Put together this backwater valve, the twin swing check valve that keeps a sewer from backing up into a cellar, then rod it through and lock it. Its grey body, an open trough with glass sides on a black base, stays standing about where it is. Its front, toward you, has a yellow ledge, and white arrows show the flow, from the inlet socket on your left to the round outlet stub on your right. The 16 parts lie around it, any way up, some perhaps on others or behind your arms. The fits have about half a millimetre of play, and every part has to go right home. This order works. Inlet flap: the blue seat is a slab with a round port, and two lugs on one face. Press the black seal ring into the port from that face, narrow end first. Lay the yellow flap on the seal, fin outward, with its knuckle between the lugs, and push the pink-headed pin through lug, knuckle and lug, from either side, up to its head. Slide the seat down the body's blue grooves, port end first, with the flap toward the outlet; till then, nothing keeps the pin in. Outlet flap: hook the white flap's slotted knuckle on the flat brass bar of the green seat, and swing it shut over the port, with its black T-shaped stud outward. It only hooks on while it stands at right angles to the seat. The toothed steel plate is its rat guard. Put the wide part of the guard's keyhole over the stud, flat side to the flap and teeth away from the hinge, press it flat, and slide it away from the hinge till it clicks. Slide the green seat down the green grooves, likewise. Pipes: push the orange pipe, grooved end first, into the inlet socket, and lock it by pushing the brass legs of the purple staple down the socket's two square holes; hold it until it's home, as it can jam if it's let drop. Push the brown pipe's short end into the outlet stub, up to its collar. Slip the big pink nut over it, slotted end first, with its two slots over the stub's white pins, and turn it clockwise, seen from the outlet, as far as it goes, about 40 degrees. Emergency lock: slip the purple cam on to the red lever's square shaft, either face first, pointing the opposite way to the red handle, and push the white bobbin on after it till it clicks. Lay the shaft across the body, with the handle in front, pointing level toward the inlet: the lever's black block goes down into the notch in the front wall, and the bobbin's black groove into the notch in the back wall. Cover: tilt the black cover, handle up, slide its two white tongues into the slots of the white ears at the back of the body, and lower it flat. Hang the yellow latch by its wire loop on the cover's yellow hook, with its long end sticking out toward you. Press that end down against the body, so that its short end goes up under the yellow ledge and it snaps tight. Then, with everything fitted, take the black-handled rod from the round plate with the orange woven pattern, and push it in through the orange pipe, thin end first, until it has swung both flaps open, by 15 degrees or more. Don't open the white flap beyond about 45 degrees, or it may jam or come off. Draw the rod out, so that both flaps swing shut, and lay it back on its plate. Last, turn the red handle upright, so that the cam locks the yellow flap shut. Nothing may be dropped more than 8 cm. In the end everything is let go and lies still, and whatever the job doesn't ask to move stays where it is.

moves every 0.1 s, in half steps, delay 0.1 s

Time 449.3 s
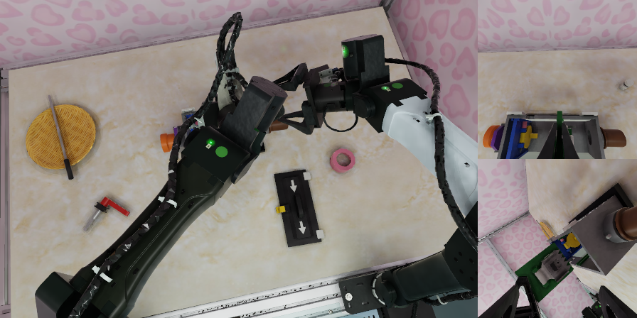C574 R521650323416551516537577448079 L498640326486559580599502516005

hold
hold
hold
hold
hold
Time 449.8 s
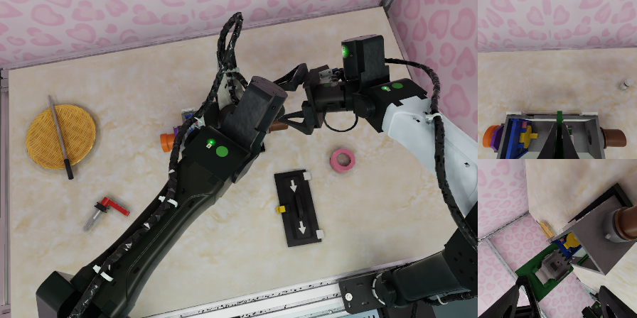C574 R521650323416551516537577447079 L498640326486559580599502516005

hold
L500504498
L503508496
L503514496
L501518496500498498497
L501518496
L501518496
L501516496
L501514496
L501516496
L501516496
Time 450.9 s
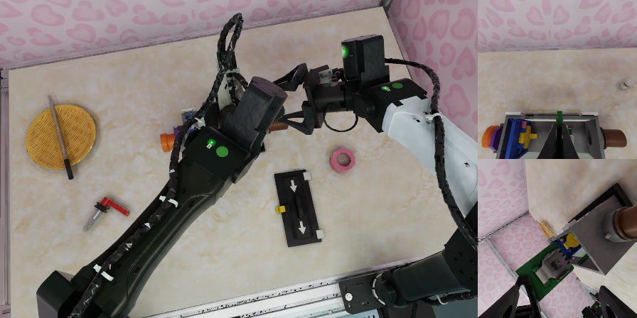C574 R521650323416551516537577447079 L498641326486559580599502516005

L501510496
hold
hold
hold
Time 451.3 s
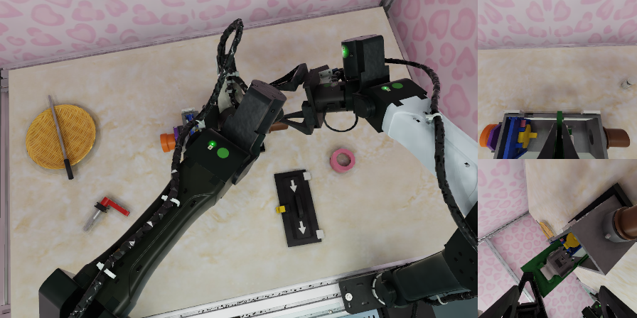C574 R521650323416551516537577447079 L498643326486559579599502516005

hold
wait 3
L498498498
L498496498
L498496500
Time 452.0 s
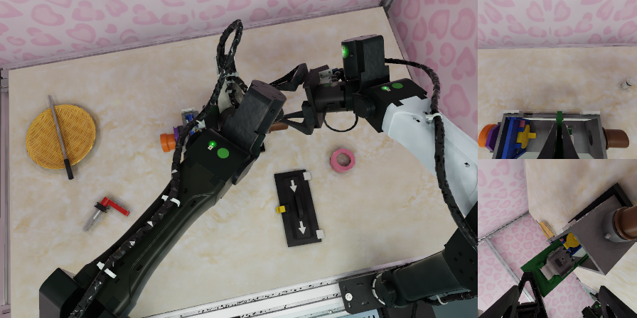C574 R521650323416551516537577447079 L498643326486559579599501516005

L498494500
L498494500
L498500500
L498504502500498502497
L500508502
L500510502497500504497
L500514502
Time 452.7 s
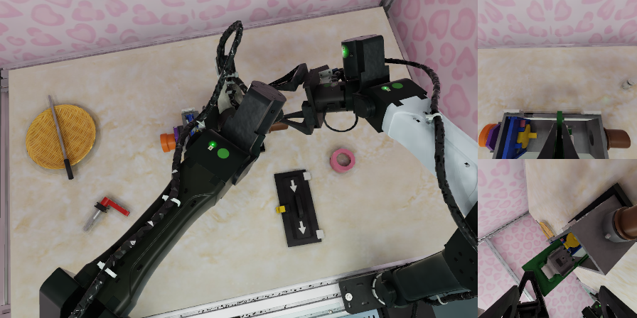C574 R521650323416551516537577447079 L498643326486559579599502517005

L501518504
L502518502
L502518502
L502518502
L502518502
L502518502
L502518502
L502516502
L500512502
L500506500
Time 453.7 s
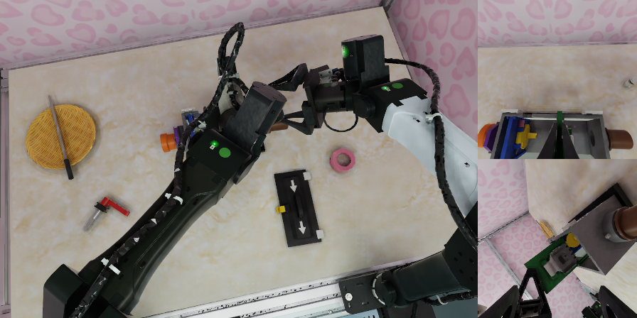C574 R521650323416551516537577447079 L498645326485560579599502517005

hold
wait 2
L500516500
L500534500
L500546500
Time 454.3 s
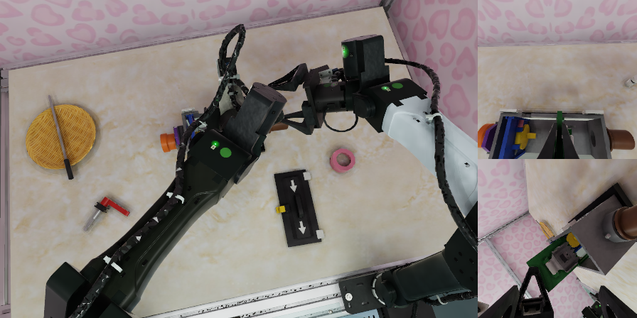C574 R521650323416551516537577447079 L498647327485560579599503517005

L500550500
L500552500
L502554500
L502538500
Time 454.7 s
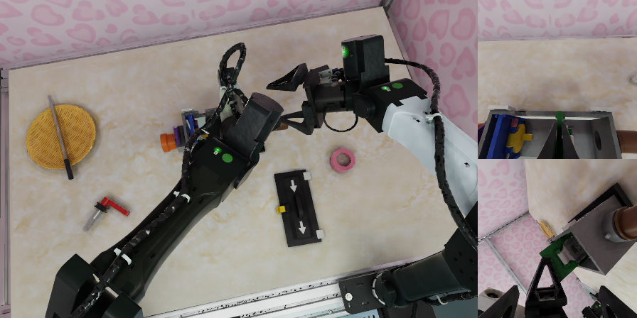C574 R521650323416551516537577447079 L498653326485560579599502517005

L502534500
L500530500
L500530500
L500526500
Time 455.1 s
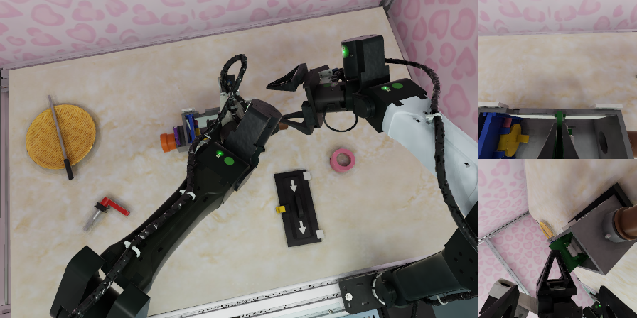C574 R521650323416551516537577447079 L498660326485560579599502517005

L500522500
L500520500
L500520500
L500522500
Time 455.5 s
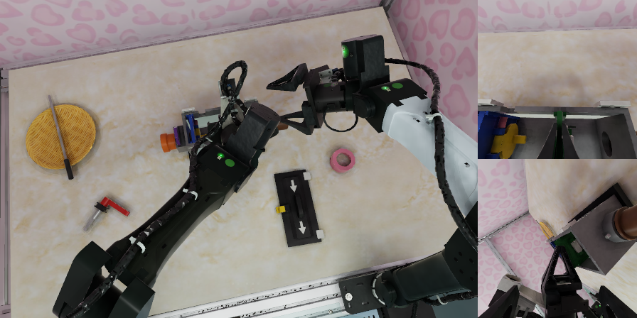C574 R521650323416551516537577447079 L498663326485560579599502517005

L500524500
L500518500
L502512498
L502506500
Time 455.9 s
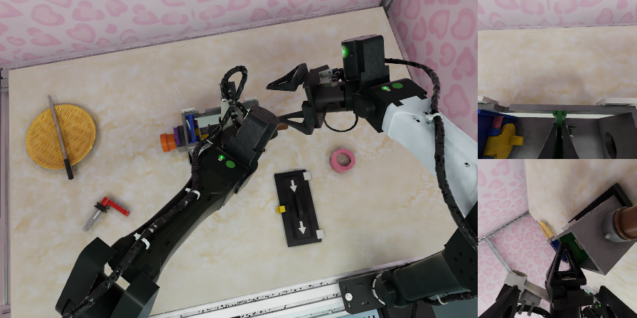C574 R521650323416551516537577447079 L498665326485560579599502517005

L500504498
hold
hold
hold
hold
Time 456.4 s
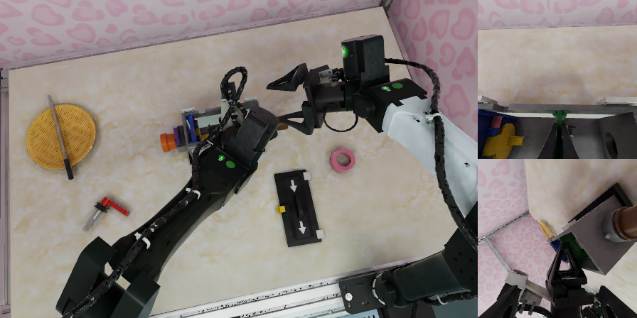C574 R521650323416551516537577447079 L498666326485560579599502517005

L498502500500500500514
L496500501500498500514
L498500500500498500512
hold
hold
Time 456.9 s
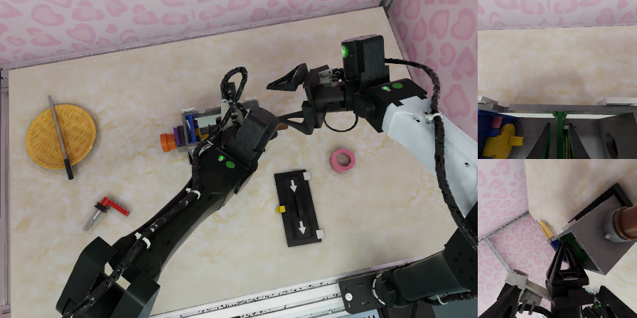C574 R521650323416551516537577447079 L498666327485559579598503517018

hold
L501496494498500500500
L505492487498502500500
L507482473
L508472459
L510456447
L511448439
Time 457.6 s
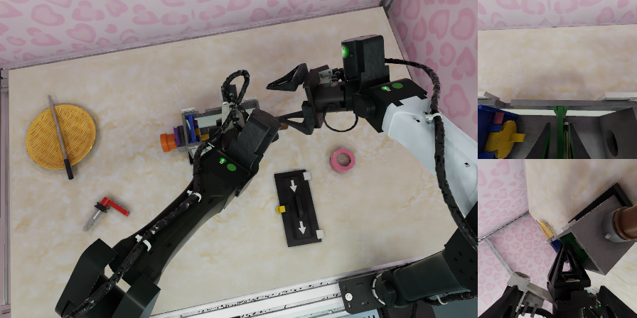C574 R521650323416551516537577447079 L498665324484559579598504517018

L506454454
L497462473
L490474486
L490480488
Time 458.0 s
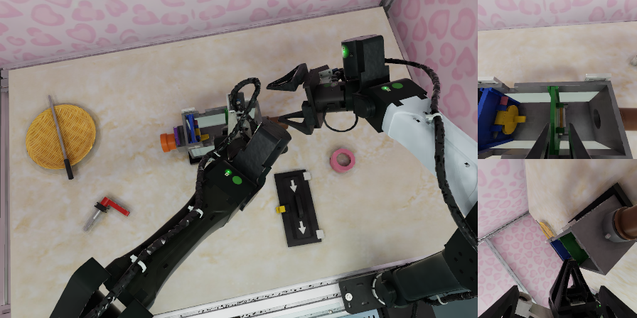C574 R521650323416551516537577447079 L502662319486560579599504515018

L490480490
L492478490
L493478493
L497480495
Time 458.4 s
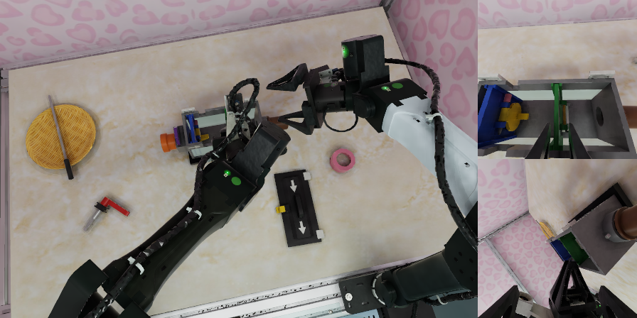C574 R521650323416551516537577447079 L501661318485560578599504515018

L498490498
hold
L500506500
L500504500
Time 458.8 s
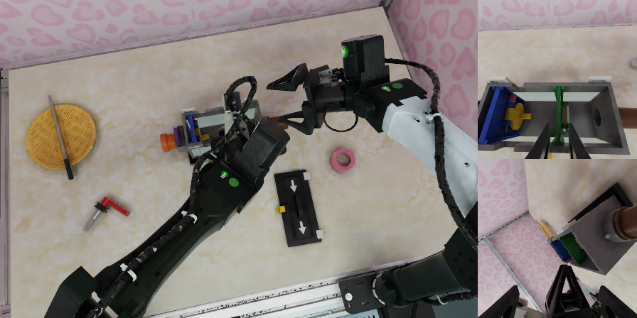C574 R521650323416551516537577447079 L500659317485560579599503516018

L500504500
L502504500
L500504500
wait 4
L478492486496490497511
L452484473493482495511
L430472459491476494506
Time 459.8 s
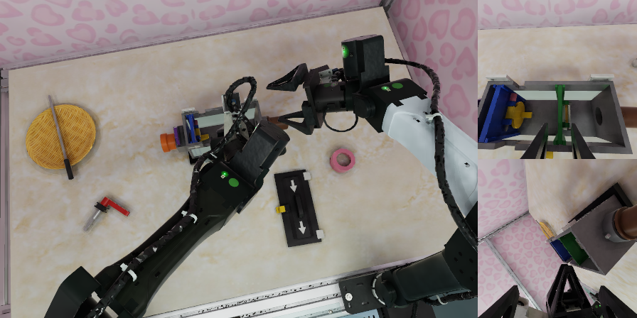C574 R521650323416551516537577447079 L499659316484561578598503517025

L439468468495478493500
L435464468495476493500
L430470462493474493500
L420476450489472494500
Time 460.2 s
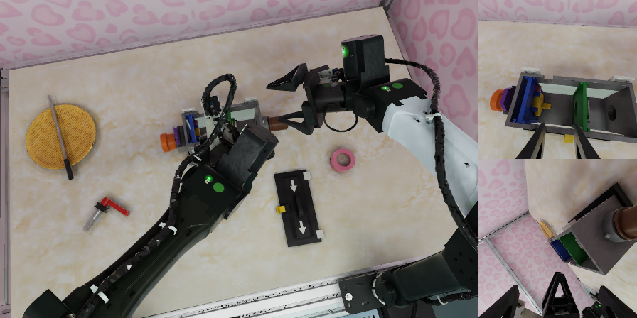C574 R521650323416551516537577447079 L491654311479564574596500527028

L412474447487468494500
L411474445487468494500
L411478443485468493500
L410496438483468495500
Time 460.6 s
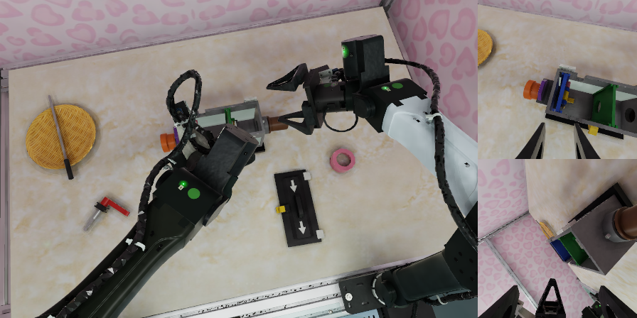C574 R521650323416551516537577447079 L479649305472568568591497541028

L412510437483468493500
L416522438483468493500
L422536441483470493500
L429544444483474491500
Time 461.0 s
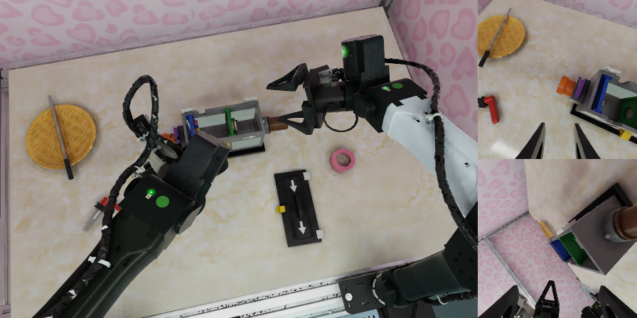C574 R521650323416551516537577447079 L465649297463572559583498555028

L433552445484476489500
L439556448486476487500
L444560453488476488500
L449562458490478486500
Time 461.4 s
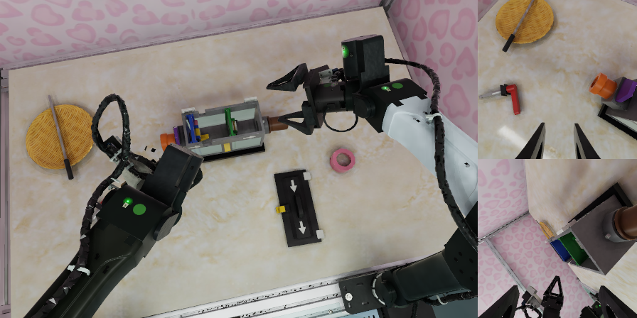C574 R521650323416551516537577447079 L452657288457576548575500566028

L470544474494484489500
L470542478494484487500
L468544478494484487500
L455556467492480486500
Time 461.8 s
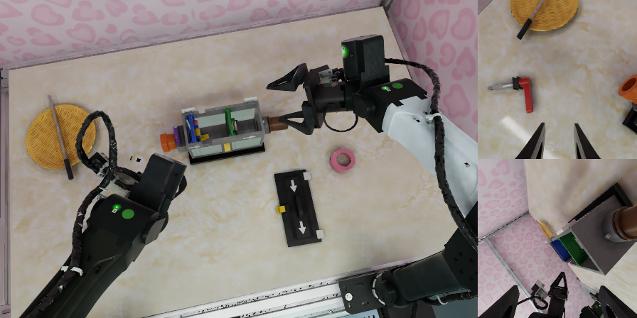C574 R521650323416551516537577447079 L445664283455579541568501573028

L468544474494486489500
L477538480496488489500
L483532485498488489500
L479534482496488489500
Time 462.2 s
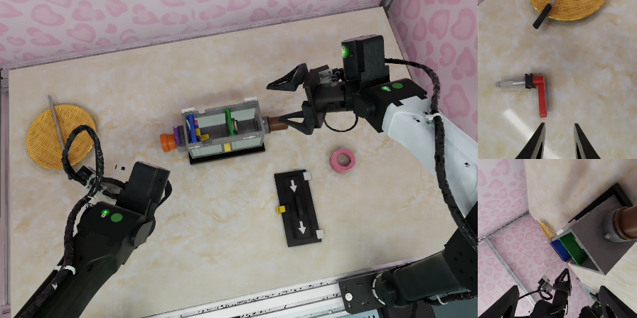C574 R521650323416551516537577447079 L438671279454581535562502578028

L479532482496490491500
L488524486496492491500
L492520488496494491500
L494518491498494491500
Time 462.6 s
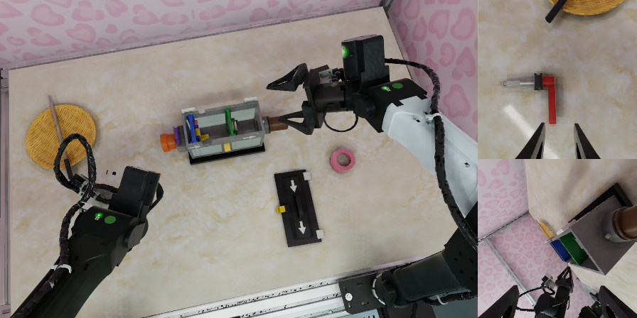C574 R521650323416551516537577447079 L434675276453583532558502582028

L492520488495494493500
L492520486495494493500
L492518488495494493500
L492520486495494493500
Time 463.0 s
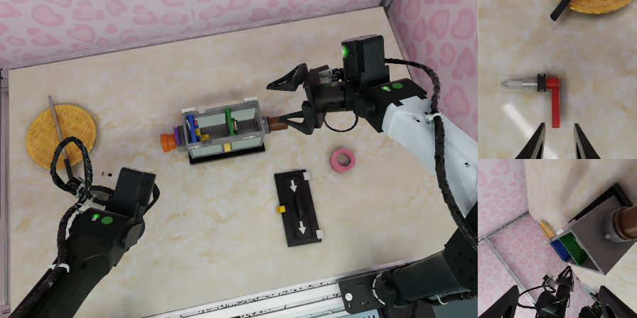C574 R521650323416551516537577447079 L433677276453583530556501583028

L496516489495496493500
L499514492495498495500
L503510494495498495500
L503510493495498495500
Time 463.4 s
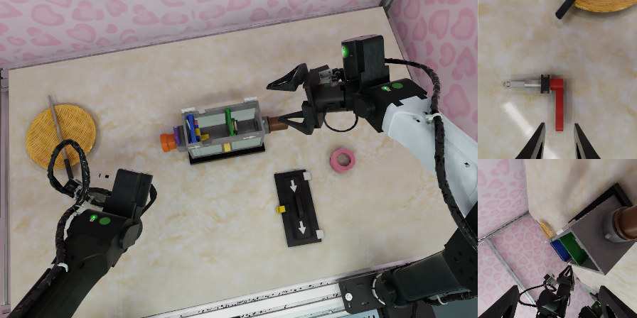C574 R521650323416551516537577447079 L431678275453583529554501584028

L501510492495498495500
L501510492495498495500
L501508492495500495500
L501508494
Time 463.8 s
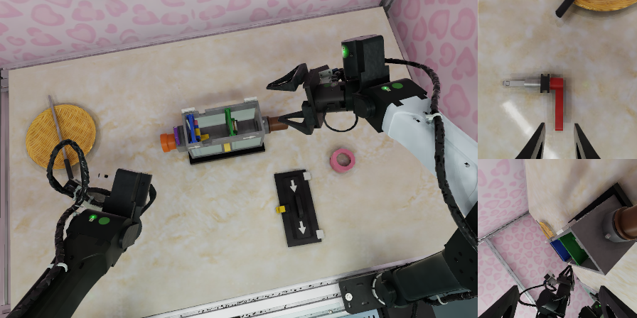C574 R521650323416551516537577447079 L431678275454584529554500584028

L501506494
L499504494
L499504494
L499504496
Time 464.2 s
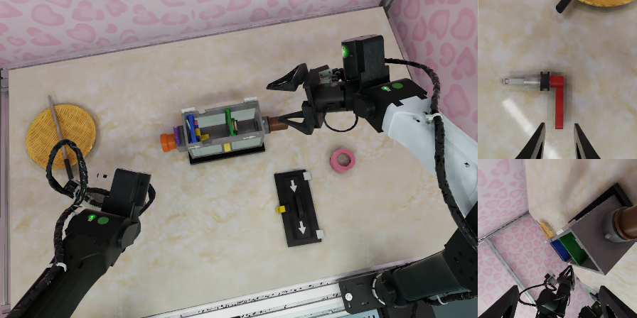C574 R521650323416551516537577447079 L432679274456585528554500584028

L498502498
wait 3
L495514503
L488524508
L485534514
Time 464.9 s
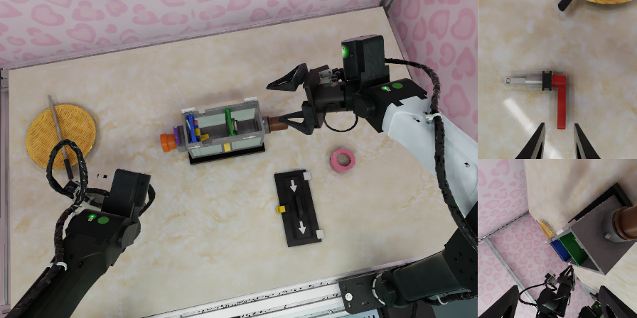C574 R521650323416551516537577447079 L431680274455585527554502584028

L486532520
L494520521504504499500
L498516524506504499500
L498514522506504499500
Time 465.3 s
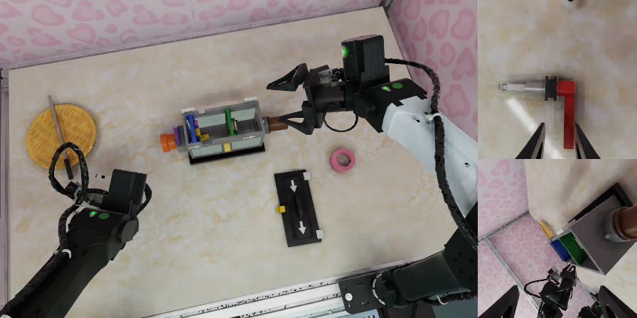C574 R521650323416551516537577447079 L428685274455586524553504585028

L496514520504504499500
L495514517
L497512518506502499500
L497514518506502499500
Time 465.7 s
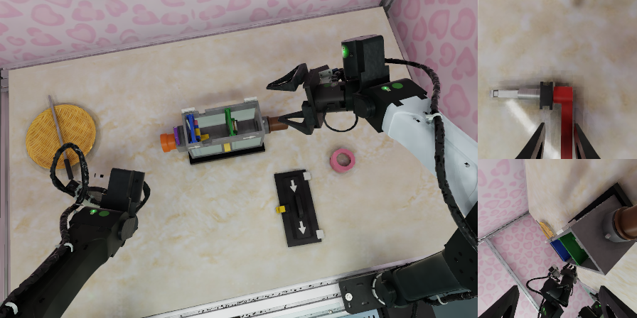C574 R521650323416551516537577447079 L427688275455586524554504584028

L497514518
L499508516
L501502516504502499500
L502498513
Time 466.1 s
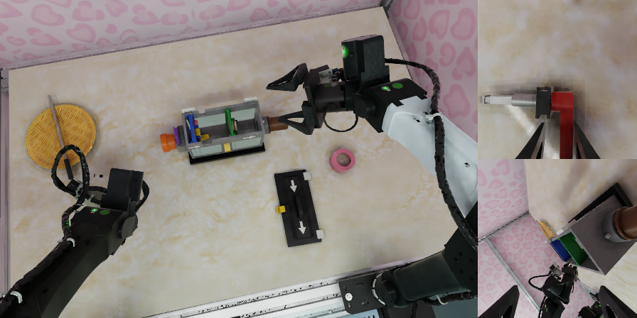C574 R521650323416551516537577447079 L426690276455586525554504584028

L502498513
L502498513
L504498513
L504496511
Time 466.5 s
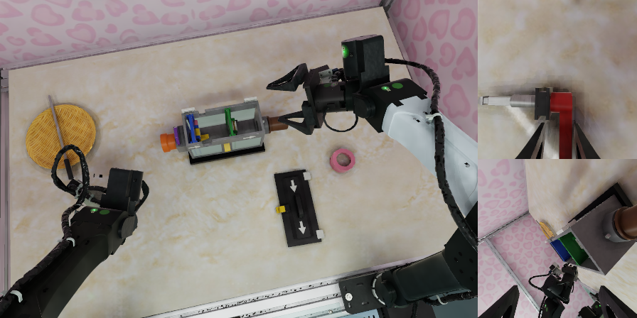C574 R521650323416551516537577447079 L426690276455586525554504584028

L502496509
L503496507
L501496506
L501496504
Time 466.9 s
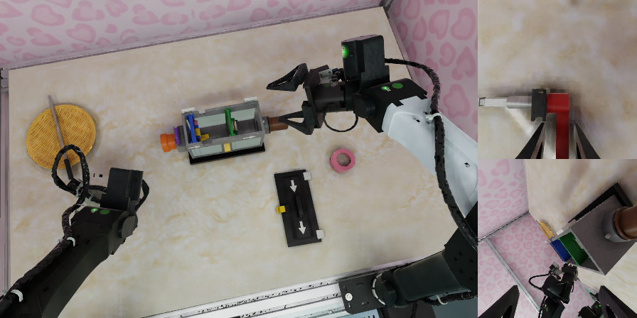C574 R521650323416551516537577447079 L426690277455586526554503584028

L501498504
L501498504
L501498504
L502498502
hold
L502498502
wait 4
L500500500502500500472
L500500500502500500472
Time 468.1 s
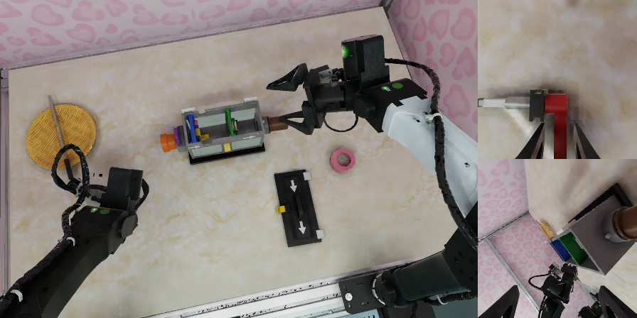C574 R521650323416551516537577447079 L427690277456586526554502584020

L500500500500500500490
L498500498500500500491
L498500498500500500491
L498500498500500500491
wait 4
R523512508499506486460
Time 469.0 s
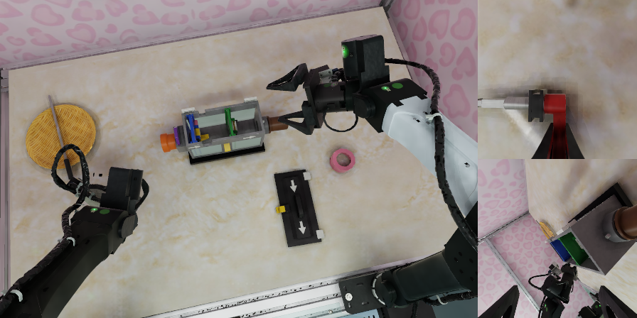C574 R521650323416551516537577447079 L427690278456586527554502584011

R546524517499514473460
R566532527501522462468
R579534535504526454488
R584534538506526448494
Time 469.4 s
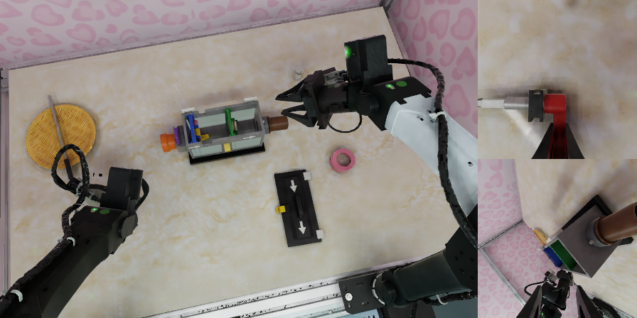C574 R526654324422560519541571443032 L427690278456586527554502584011

R587532537506526446500
R589532537506526446500
R591536535504526446500
R593536536502526443500
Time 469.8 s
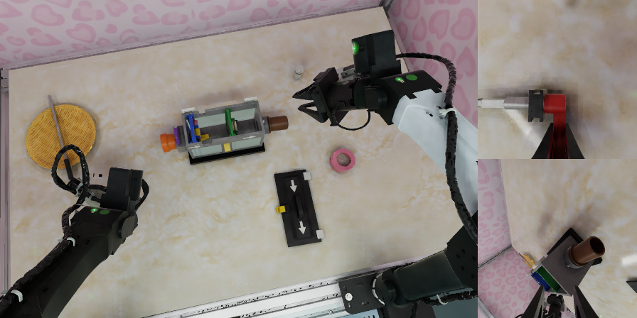C574 R537658328440575528549562439029 L427690278456586527554502584011

R595538538502526443500
R597542538502528443500
R601550535498528443500
R602550533499530441500
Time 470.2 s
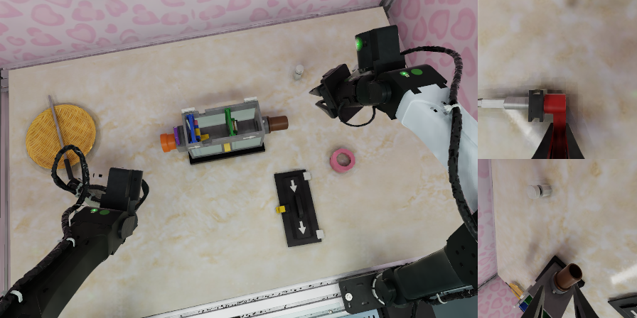C574 R548663333462586535555551434029 L427690278456586527554502584011

R601546535501528441500
R601540535501528441500
R603538535500530443500
R605536538500530443500
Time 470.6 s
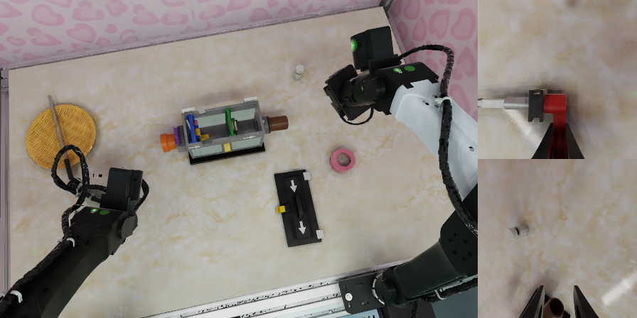C574 R560669337488592538557537427029 L427690278456586527554502584011

R606536534501532441500
R606534532501532441500
R606530532501532441500
R606526532503534442500
